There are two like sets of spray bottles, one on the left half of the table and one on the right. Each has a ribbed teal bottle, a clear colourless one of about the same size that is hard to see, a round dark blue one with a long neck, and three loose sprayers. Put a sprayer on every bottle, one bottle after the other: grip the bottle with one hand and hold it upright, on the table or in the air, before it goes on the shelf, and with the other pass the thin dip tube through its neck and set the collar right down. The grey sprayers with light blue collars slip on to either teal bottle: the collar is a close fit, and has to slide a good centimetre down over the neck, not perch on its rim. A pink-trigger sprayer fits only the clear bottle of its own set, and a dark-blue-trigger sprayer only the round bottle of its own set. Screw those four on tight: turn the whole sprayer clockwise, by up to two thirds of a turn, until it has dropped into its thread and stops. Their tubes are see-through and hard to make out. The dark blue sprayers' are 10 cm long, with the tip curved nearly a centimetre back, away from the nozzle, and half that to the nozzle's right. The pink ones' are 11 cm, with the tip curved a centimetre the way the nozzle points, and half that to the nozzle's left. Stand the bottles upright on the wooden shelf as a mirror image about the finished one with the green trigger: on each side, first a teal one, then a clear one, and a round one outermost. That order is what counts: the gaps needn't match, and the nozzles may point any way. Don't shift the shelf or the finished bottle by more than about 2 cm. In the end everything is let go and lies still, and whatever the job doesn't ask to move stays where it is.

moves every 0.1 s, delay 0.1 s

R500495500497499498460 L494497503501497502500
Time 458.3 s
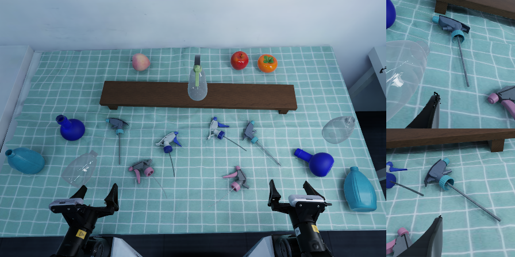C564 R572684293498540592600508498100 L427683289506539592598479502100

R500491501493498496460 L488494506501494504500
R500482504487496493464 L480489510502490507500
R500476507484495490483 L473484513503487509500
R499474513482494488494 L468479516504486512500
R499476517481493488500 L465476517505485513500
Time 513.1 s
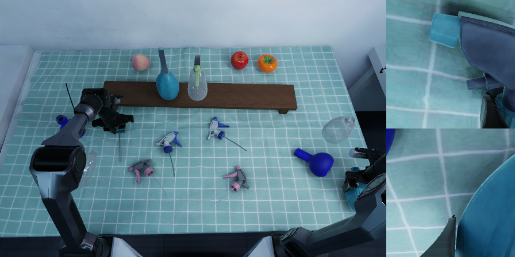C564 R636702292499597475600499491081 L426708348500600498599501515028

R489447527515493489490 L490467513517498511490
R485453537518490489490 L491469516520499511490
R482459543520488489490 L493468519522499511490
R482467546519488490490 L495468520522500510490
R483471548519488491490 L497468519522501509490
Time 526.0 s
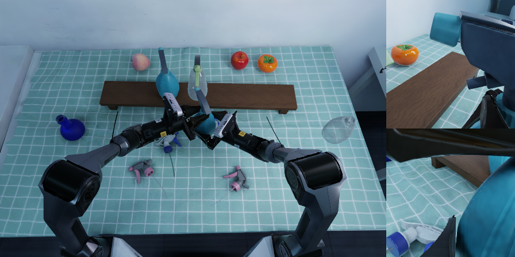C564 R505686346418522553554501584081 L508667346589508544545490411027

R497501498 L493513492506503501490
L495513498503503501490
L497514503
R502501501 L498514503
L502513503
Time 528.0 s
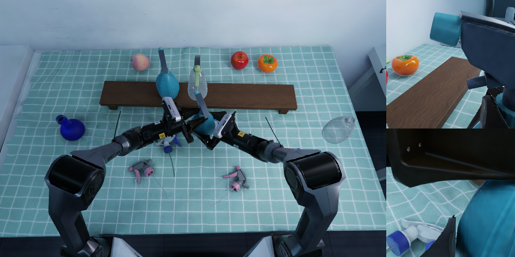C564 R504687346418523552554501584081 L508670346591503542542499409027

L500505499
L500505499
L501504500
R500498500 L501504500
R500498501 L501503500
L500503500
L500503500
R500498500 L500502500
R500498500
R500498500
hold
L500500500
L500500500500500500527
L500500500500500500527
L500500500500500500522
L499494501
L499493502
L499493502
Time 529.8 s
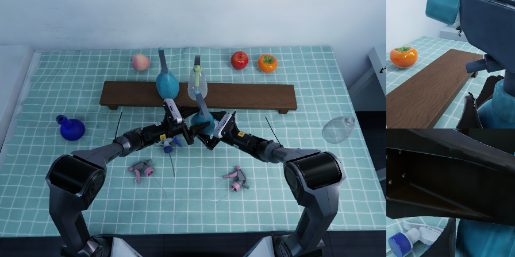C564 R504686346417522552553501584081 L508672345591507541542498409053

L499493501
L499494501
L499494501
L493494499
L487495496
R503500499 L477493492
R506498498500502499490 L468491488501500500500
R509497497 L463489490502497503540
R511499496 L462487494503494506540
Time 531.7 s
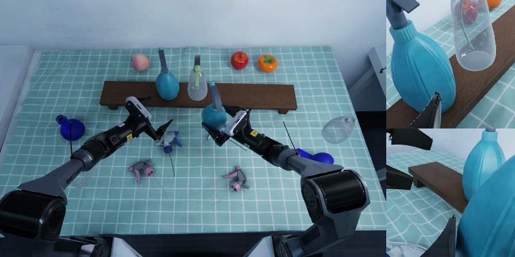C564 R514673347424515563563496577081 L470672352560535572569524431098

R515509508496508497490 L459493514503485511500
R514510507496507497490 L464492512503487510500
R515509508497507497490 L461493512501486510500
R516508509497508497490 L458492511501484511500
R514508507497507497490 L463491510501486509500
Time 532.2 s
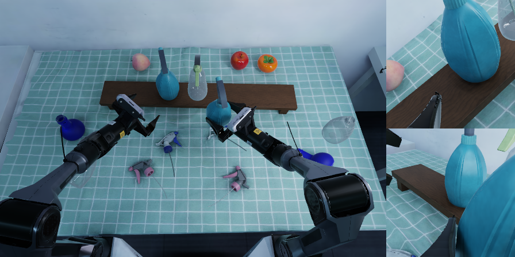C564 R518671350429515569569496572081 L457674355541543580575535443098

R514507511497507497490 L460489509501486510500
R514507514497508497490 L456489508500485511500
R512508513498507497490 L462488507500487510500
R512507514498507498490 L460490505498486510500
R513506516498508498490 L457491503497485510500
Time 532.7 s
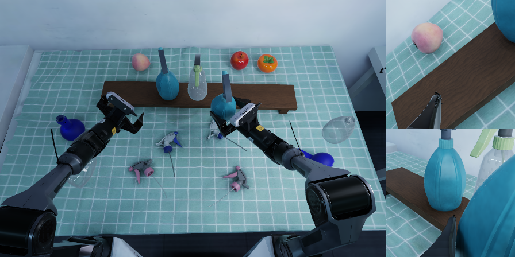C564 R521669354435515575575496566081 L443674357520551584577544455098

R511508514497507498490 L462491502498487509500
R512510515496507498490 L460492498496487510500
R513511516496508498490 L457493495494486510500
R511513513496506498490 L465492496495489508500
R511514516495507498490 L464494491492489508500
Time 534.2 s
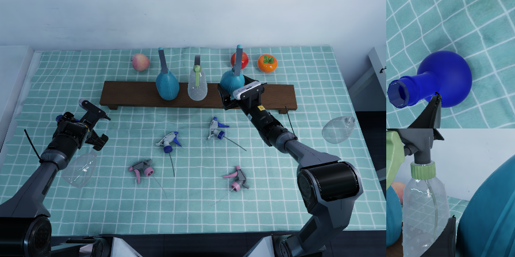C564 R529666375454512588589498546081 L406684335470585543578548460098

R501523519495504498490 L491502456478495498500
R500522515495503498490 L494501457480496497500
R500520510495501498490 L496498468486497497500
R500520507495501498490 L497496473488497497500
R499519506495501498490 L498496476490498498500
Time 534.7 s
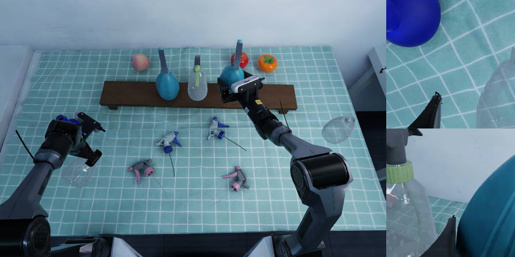C564 R530668382458512590591499542081 L404687319470594515581534453098

R499520505495501498490 L499495478491498498500
R499519504495500498490 L499495480492498498500
R499519503495500498490 L499495484494498498500
R499519503495500498490 L499495487495499498500
R499519503495500498490 L500495488496499498500
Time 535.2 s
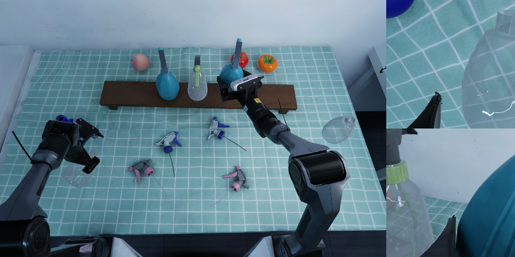C564 R529669384459512590591500542081 L403687311471596503583526451098

R499519504495500498490 L500495489496499498500
R499519504495500498490 L500495489496499498500
R499520504495501498490 L500495489496499498500
R499520503495501498490 L500495490497499499500
R500519502495500498490 L500495493
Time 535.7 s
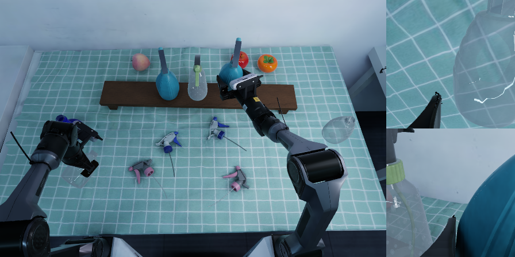C564 R529669385459512590591500541081 L403687308472596496584522450098

R500518501495500497490 L500495496
R500517500495500497490 L500496497
R499517500495500497490 L500496497
R499517499496500497490 L500496498
R500514499497500498490 L500496497
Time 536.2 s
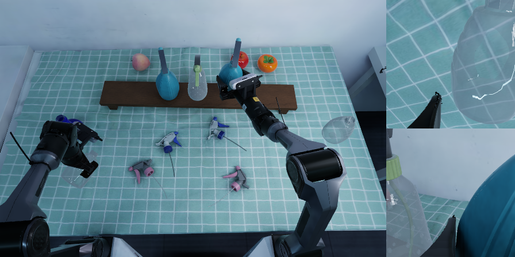C564 R529671386460514590591500541081 L403687307472596495584522450098

R499510499 L500497498
R500506499 L500498499
R500504499
R500502499
hold
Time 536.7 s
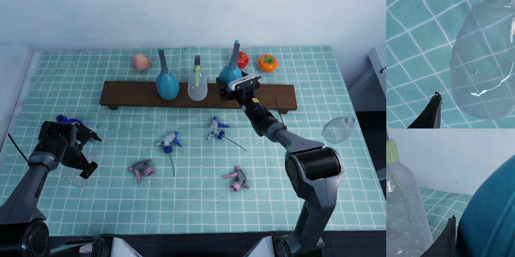C564 R529674386460516590591499541081 L403686306473596495584521451098

hold
R500506499499500500490
R500511500498500500490
R500515500
R499516500499500499490
R499513500
R499507501
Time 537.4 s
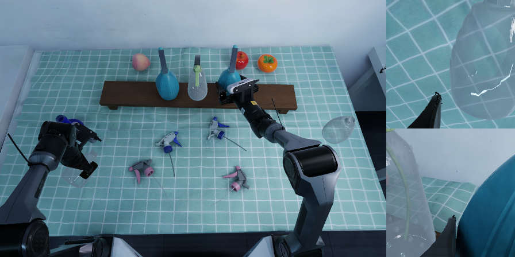C564 R529680385460520589591499541081 L403686306473596495584521451098

R500503501501500501490
R500502501
R500503501
R500503501
R500502501
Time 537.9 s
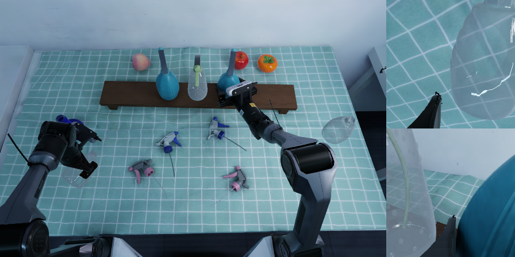C564 R529683385460521589591499541081 L403686306473596495584521451098

R501503501
R501503500
R501503500
R501503500
R501503500
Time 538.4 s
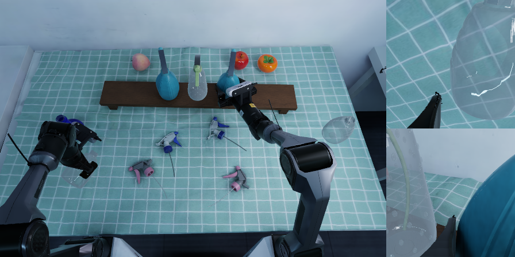C564 R529683386459519589591499542081 L403686306473596495584521451098

R501503500
R501503500
R501503500
R501503500
R500502500
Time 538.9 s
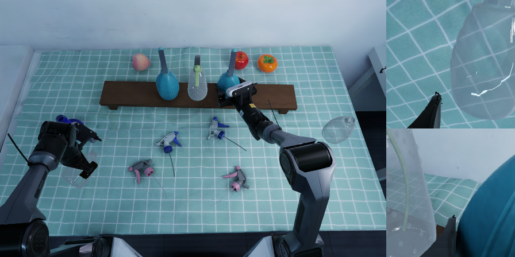C564 R529683386459518590591499541081 L403686306473596495584521451098

R500502499
R500502499
R501502500
R500502500
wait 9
R501501500499500500520
R500501500499500500520
R500501500499500500517
R499495500
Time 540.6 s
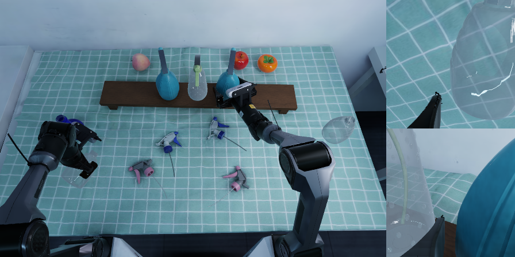C564 R529685386460520589591499541097 L403686306473596495584521451098

R499490501503499501500
R499490501503499501500
R499490501503500501500
R499491501
R499492501
R502492494
R505492488
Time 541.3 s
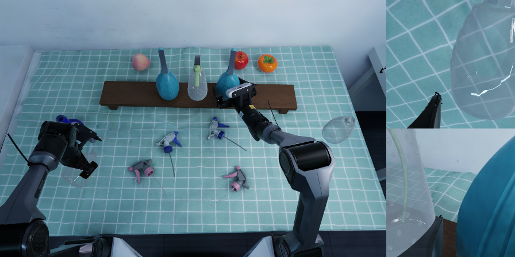C564 R529685385460520589591499541099 L403686306473596495584521451098

R510489477
R514486469
R513489476
R512484471498500499460
R511480463496500499460
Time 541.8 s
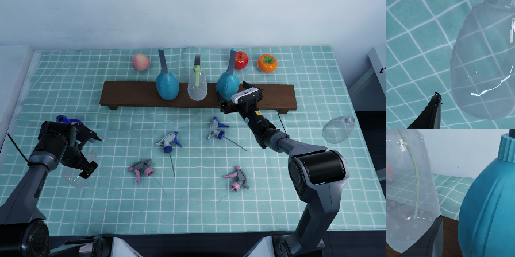C564 R532679376460518590591500541093 L403686306473596495584521451098

R501485458490499497460
R491495461485499495479
R477509470480499493492
R466519476477499492500
R473520484481499494500
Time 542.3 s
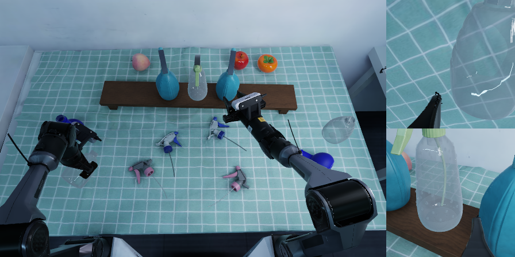C564 R529672362459532585590501543047 L403686306473596495584521451098

R473517488483500495500
R470515489483500496500
R470514490484499496500
R467515487483498495500
R466519485482498495500
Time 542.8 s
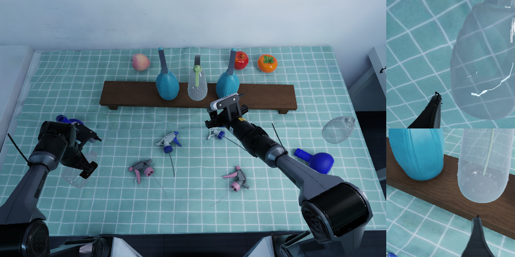C564 R515676356459551575589505545047 L403686306473596495584521451098

R466521484482497494500
R465521481483496493500
R465520478483495494500
R464519476482495494500
R476515482487496495500
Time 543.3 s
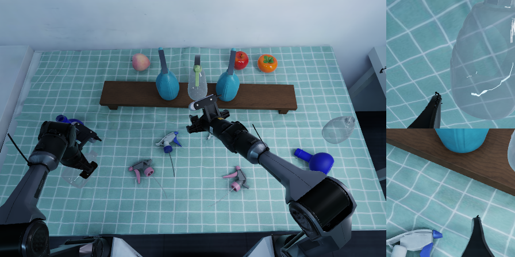C564 R501681349459568561587509548047 L403686306473596495584521451098

R477515481488496494500
R474515478487495494500
R468516474485495494500
R476514478488496495500
R477514476488496495500
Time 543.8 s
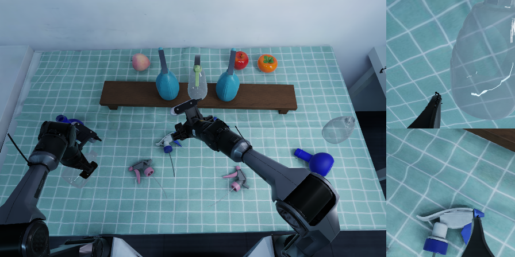C564 R489684341460579547584511553047 L403686306473596495584521451098

R476514474488495494500
R471514470486495494500
R479512475489496495500
R479512474488496495500
R478513471488495494500
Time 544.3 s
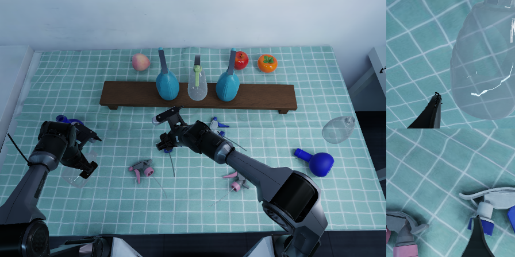C564 R478686331462586534581513557047 L403686306473596495584521451098

R473514467486493493500
R481512473489495494500
R483512473490495494500
R484512473490495494500
R484511474490495494500
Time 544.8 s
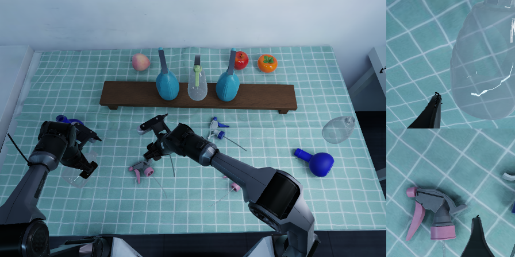C564 R469689322465591521577516561047 L403686306473596495584521451098

R485511474491495495500
R489510479492496495500
R492509482493497496500
R494509485494497496500
R496508487495498496500
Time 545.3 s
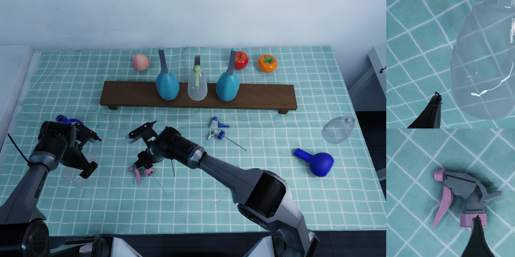C564 R464690314467594512574518564047 L403686306473596495584521451098

R496508488495498496500
R497507488495498496500
R497507487495498496500
R497507488495498497500
R499507490496499497500
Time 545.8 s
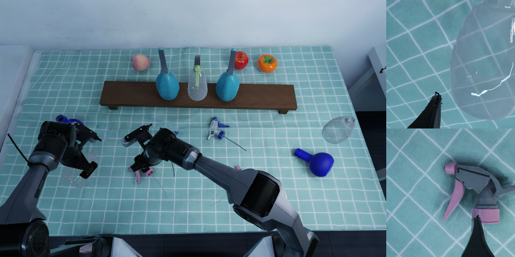C564 R461691311469595508573518566047 L403686306473596495584521451098

R500506493496499497500
R501506495497500497500
R502506495497500498500
R502506495497500498500
R502506496498499498500
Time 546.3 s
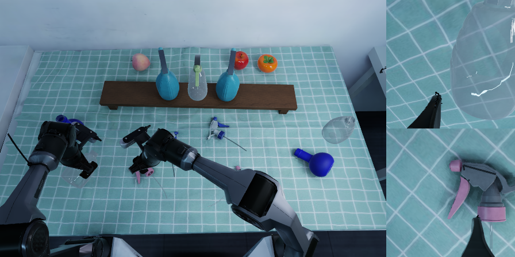C564 R461691310470595507573518566047 L403686306473596495584521451098

R503506496498499498500
R502504497
R501503498
R501502499
hold
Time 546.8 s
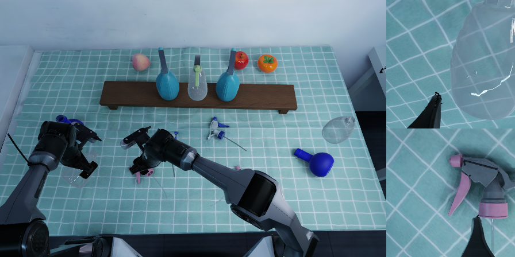C564 R461693309471596505573519565047 L403686306473596495584521451098

hold
hold
R498509499498500497500 L498506500500499499500
R496517499496499494500 L496513500
R494530499494499491500 L492525500499497500500
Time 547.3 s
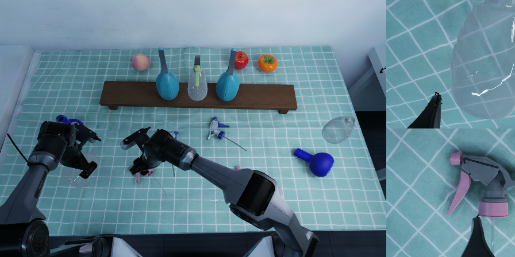C564 R461694309473596504573518566047 L403686306473596495585521452098

R493534499493499491500 L491534499498496500500
R495526500495500494500 L493531499498497500500
R496520500497500496500 L493528499498497500500
R496514500498501497500 L493526498499497500500
R495511501 L493525498498497500500
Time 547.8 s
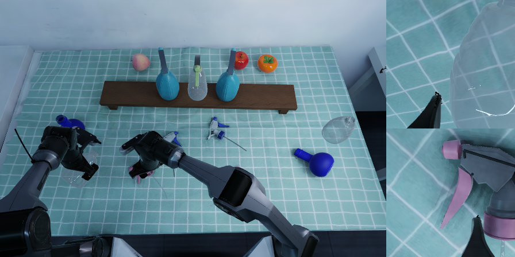C564 R460707308483599496573515566047 L400695306475597493587519455098

R496508500499501498500 L494520498
R498506501 L495517498
R498503501499501499500 L495516497
R498502501 L496516496
R498502502499501499500 L496515496
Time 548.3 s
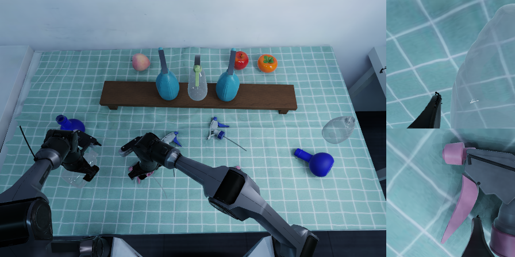C564 R459711308486599494573514566047 L399701306475597492588519457098

R498501502 L497513497
R498500501 L497512497
R499498501 L497513497
R499497501 L497511496
R499497502 L498509497
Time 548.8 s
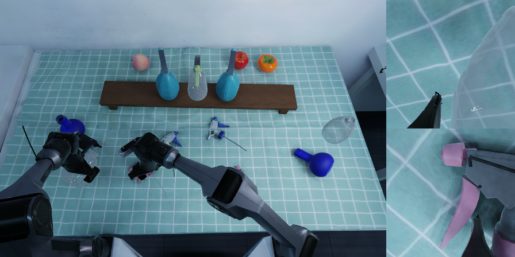C564 R458712308487599493573514566047 L398704306475597492588519457098

R499497502 L498507497
R499497501500501500460 L499506497499500501460
R499498501500500500460 L499506497499500501460
R499499500500500500468 L499506497499500501460
R500500500500500500468 L500505497499500500460
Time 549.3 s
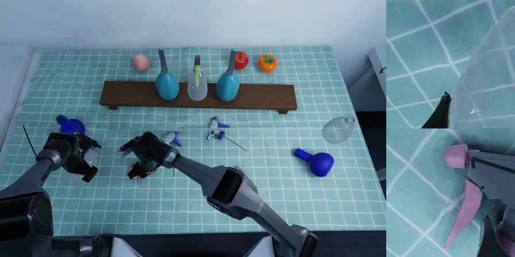C564 R458711308487599493574514566033 L397705306475596492588519457085

R500500500500500500468 L500505497499500500460
L500505497
L500505497
L500505497
L500505497
L500505497
L500505497
L500505497
L500505497
R499494501502500502490 L500498497
R499488502503501504490 L500491497
R498482509507503507490 L500485497
R496477517510504510490 L500479498
R494476528513506511490 L500482499
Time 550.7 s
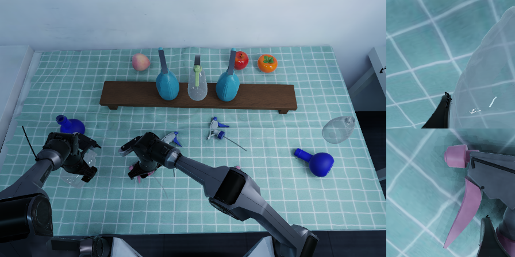C564 R459710308486599494574514565033 L397704305475596492588519457085

R494477536515507511490 L500488500
R495479545517509511490 L501493500
R496480549517509511490 L501495500
R497485537513507508490 L501495500
R498483536513506508490 L501495500
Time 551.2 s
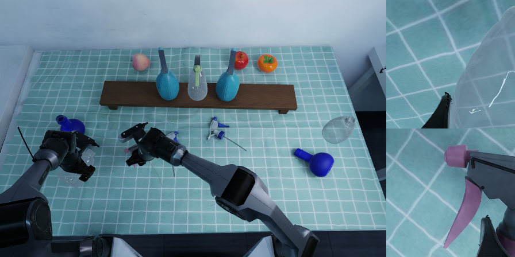C564 R455702321471595515578514560033 L397701305474596491588520457085

R497480539514506509490 L501496500
R498481533512505508490 L501498500
R498477536513505509490 L502494498502500501490
R498473538515505510490 L502490495504500503490
R497476532513504509490 L502491495504500503490
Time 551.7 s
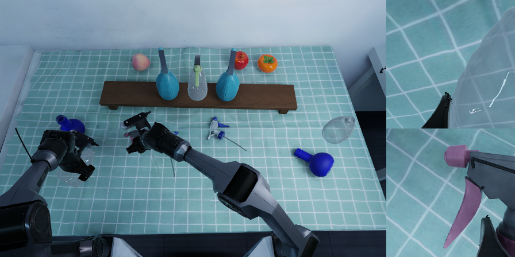C564 R454698333465589530581513557033 L397698305474596493588521458085

R498473534514504510490 L500492499508499505490
R498470536515504510490 L497492506512499508490
R499474530513503509490 L497494508511499507490
R499470532514503510490 L495494520515500507490
R498464534515503511490 L495494529518501507490
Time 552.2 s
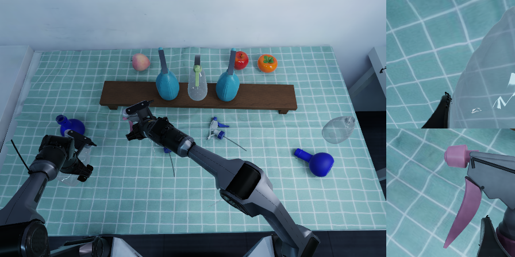C564 R453691344458579545583514554033 L396694305468595503588531463085

R499469527513502509490 L496496526515502506490
R499465529514502511490 L498496532517503504490
R498459530516501512490 L500495538520504503490
R498464525513501511490 L502497532517504503490
R499461524514500511490 L506496536517505501490
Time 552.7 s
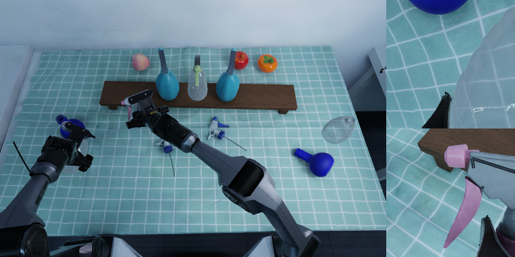C564 R452683355451566557583516553033 L394691317461589525585545471085

R499457524515499512490 L510497539518507500490
R499460521514499510490 L510499534515506499490
R499458520515498511490 L515499537516508497490
R499455519515498512490 L519500538516509496490
R499458516514498511490 L519501534514508496490
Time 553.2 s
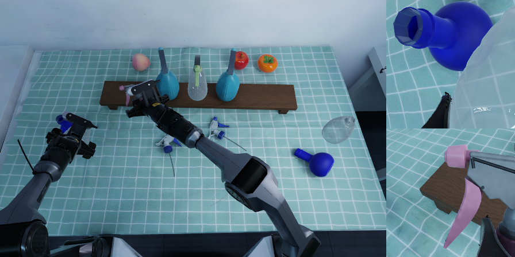C564 R451673363444551565581518556033 L396689330463581546583550477085

R500456514514497511490 L525501534514510494490
R500453514516496511490 L529502535514512492490
R499457511514496510490 L527502529512511492490
R499455509514494510490 L532502528512512491490
R499452507515493511490 L537502528513512489490
